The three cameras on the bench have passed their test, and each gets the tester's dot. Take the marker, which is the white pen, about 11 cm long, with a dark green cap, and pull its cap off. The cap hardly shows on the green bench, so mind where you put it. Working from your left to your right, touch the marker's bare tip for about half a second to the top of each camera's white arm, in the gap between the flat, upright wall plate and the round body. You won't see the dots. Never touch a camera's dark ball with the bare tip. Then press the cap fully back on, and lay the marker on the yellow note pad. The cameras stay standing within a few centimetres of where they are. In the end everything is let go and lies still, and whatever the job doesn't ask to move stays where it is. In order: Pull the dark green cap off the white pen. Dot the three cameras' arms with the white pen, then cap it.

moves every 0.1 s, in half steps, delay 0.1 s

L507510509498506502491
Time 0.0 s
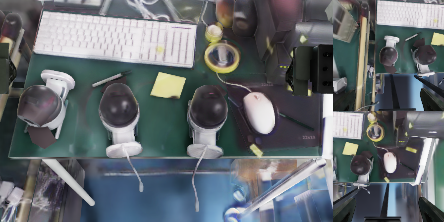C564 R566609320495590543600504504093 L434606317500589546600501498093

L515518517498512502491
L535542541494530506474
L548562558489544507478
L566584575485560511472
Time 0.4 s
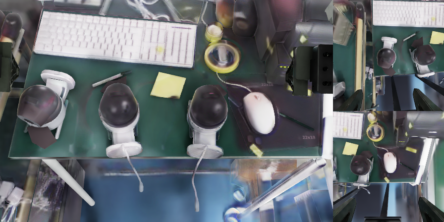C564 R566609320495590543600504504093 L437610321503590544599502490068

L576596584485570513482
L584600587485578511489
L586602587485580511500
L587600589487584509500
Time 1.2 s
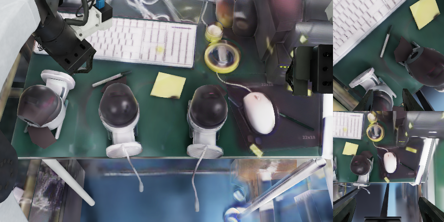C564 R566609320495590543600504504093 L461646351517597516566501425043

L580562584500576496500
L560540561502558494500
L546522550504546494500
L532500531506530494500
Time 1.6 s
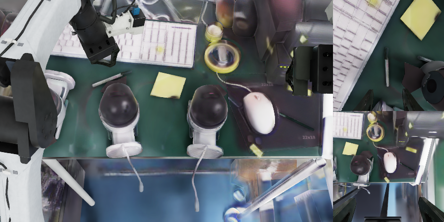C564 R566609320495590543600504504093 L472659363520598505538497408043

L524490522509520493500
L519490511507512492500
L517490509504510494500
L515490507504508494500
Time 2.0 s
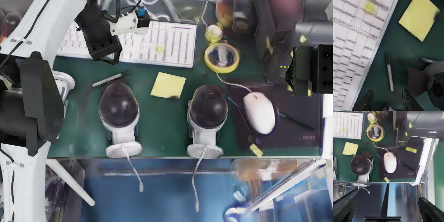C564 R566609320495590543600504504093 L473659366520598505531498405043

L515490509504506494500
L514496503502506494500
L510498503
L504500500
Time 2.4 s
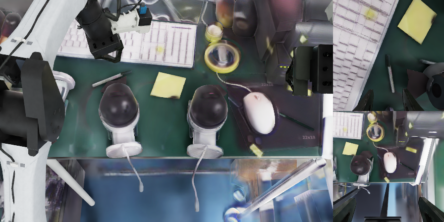C564 R566609320495590543600504504093 L475658366523597506528499404043

hold
hold
hold
L504512502
L508522503
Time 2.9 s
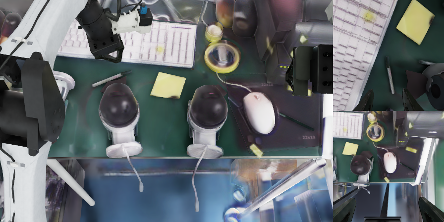C564 R566609320495590543600504504093 L475658366524597506527499404043

L518550499498498502489
L523578490494498502489
L521602482490498503490
L518612479488496503495
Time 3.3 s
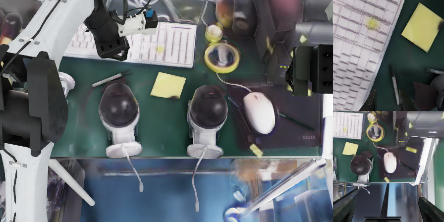C564 R566609320495590543600504504093 L479664369525596510525504403031

L506600480488494503500
L500584480490494503500
L495556482492494503500
L493538483492494503500
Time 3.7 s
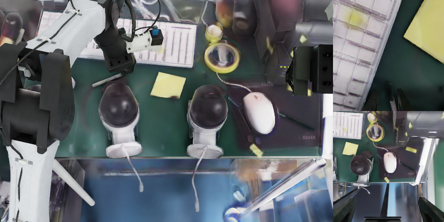C564 R566609320495590543600504504093 L481678369525597508525502403028

L493526483492494503500
L493522485494494504500
L493520485494494504500
L493518485494494504500
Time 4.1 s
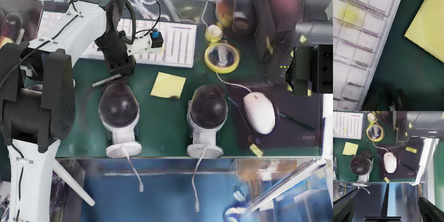C564 R566609320495590543600504504093 L481679369525597508525502403028

L493518483494494504500
L493518483494494504500
L495514488494496504500
L496504496
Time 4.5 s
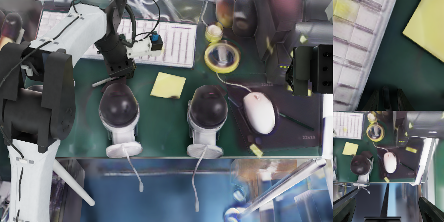C564 R566609320495590543600504504093 L481681367524597506526500403028

L496502498
L496502498
L494504502
L493502508
L493502510
L493502510
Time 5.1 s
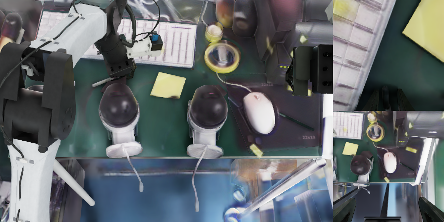C564 R566609320495590543600504504093 L481681367524597505527499404028

L493502508502498502472
L495502508502498502472
L496502504500498500492
L496502504500500500492
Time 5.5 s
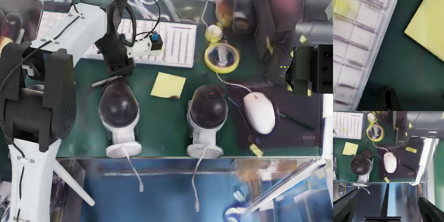C564 R566609320495590543600504504093 L481681367523597505527499404009

L496502504500500500492
L498490502
L500480502
L500448504
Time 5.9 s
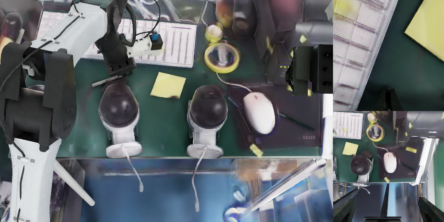C564 R566609320495590543600504504093 L481681367523597505527498404009

L502418506
L505382514510500497492
L505362518512500497492
L501360514510492495492
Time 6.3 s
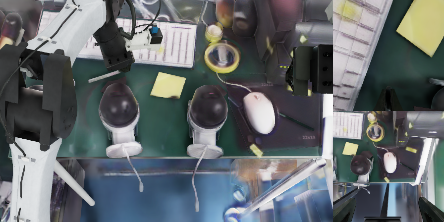C564 R566609320495590543600504504093 L480672366521598500527494404009

L499370512511484493492
L492408493503466488492
L485434481497450486492
L475446462491430481492
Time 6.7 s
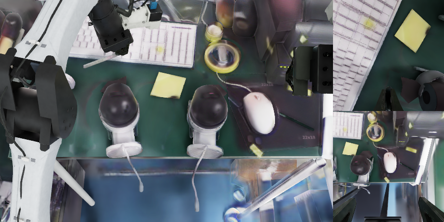C564 R566609320495590543600504504093 L480657366522598502536494407009

L471436456494418477492
L472426450494410475492
L472428448490406473492
R484502499500502506493 L474438446486406473492
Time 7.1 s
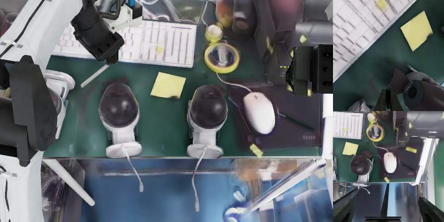C564 R566609320495590543600504504093 L474656359526597504568485428009

R470502500497504512493 L474446446486406471492
R432504499494508526479 L474450444484406471492
R402506499491514539482 L474448444484406471492
R366510496484520553478 L476448446484406469492
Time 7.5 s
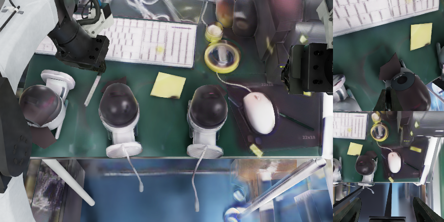C564 R560609320490590543600509503073 L468654350531595508591472469009

R346512494477526562485 L476450446484406469492
R334516493467532568490 L476454444482408469492
R332518495459534567500 L474456444482408467492
R330518493449536564500 L474458446480410466492
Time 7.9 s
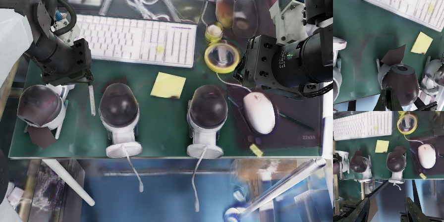C564 R536610320469588536593535495052 L463651341537592513591461518009

R330518491441536560500 L474458444480410466492
R330514491436534553500 L476460446481412464492
R330504491432532549500 L478462446481412464492
R332496493433530543500 L476464446479412462492
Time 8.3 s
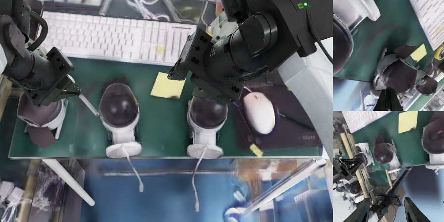C564 R509615319450585517579553470051 L457649333541589519566456561009

R336494492431528539500 L476466446479412462492
R352502493437524531500 L476468446479414460492
R366512492446520524500 L478470446479416460492
R396518492463514517500 L482472450481422462492
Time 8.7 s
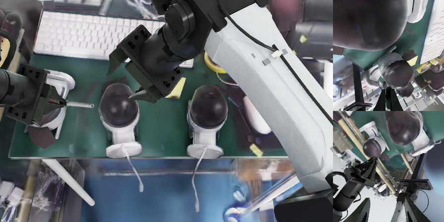C564 R484618320438578498566551445051 L452647324544586526525460588009

R418522494475510512500 L485474455483430465492
R446516494483506509500 L493476463488448473492
R464520493488504505500 L498480470492460477492
R480518494490502501500 L506482478497478484492
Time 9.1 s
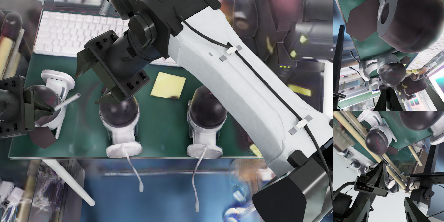C564 R471620320433574494560550437051 L448645319545583533488469594009

R488518493490500499500 L507484483501488490492
R492514493492500499500 L509484487504494494492
R492512493492498499500 L509484487506496494492
R492512493494498500500 L509486487506498496492
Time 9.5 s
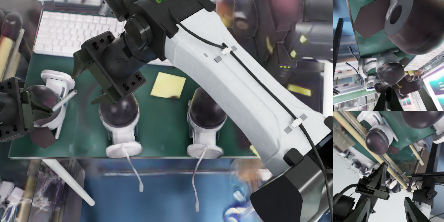C564 R470621320433574494559549436051 L448645318546582533480473594009

R492512493494498500500 L509486487508498497492
R494508494 L507488490506500496492
R496504494 L504492496
R498504496
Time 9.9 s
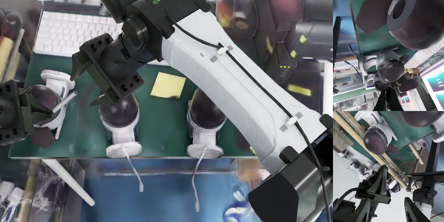C564 R469622319433574492560548435051 L449643317547581536479470593009

R500504498
R502504498
hold
hold
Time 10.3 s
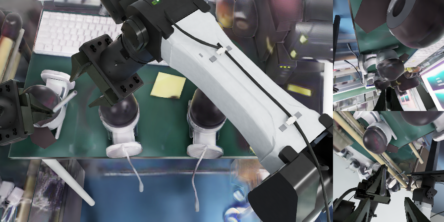C564 R469622319433573491560547435051 L449643317547580536479470593009

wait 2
R498500502
R494502504
R484508505502502502500
R473514506
R470522504
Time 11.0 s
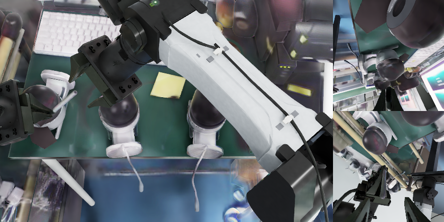C564 R468624319432573491559548435051 L449643317547580536479470593009

R470528504502504498500
R478526504502504496475
R486520505500504496475
R493512510502504496489
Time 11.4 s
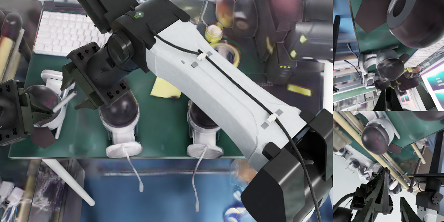C564 R463627319432572491559548435033 L449643317547580536479470593009

R497506510
R499504510
R499502508
R499500508
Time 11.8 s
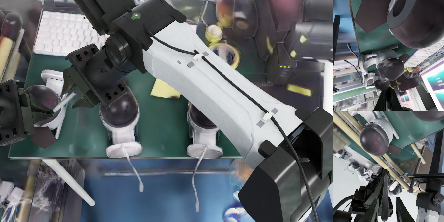C564 R462628319432573491559547434027 L449643317547580536479470593009

R499500508
R500500506
R500500506
hold
